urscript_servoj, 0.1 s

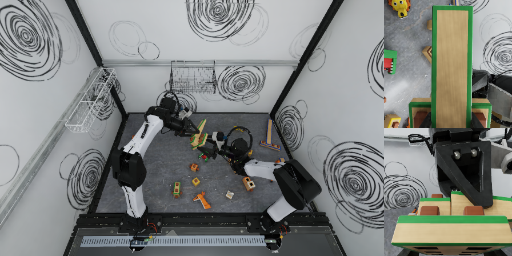R joints 31 94 40 59 -39 2, 316 11 236, 34 94 7, 94 -34 3, 63. L joints -18 109 106 -63 54 -19, 358 42 263, -2 -85 -53, -21 -51 83, 32. Camera -126 65 886, 64 -1 -77, 0 -100 1
servoj([0.5348, 1.6329, 0.6935, 1.0377, -0.6757, 0.0330]) # right
rq_move(81) # right
servoj([-0.3212, 1.8955, 1.8569, -1.0959, 0.9410, -0.3348]) # left
rq_move(166) # left

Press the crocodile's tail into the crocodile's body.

servoj([0.5319, 1.6343, 0.6923, 1.0430, -0.6742, 0.0332]) # right
rq_move(116) # right
servoj([-0.3377, 1.8733, 1.8291, -1.0656, 0.9556, -0.3645]) # left
rq_move(205) # left
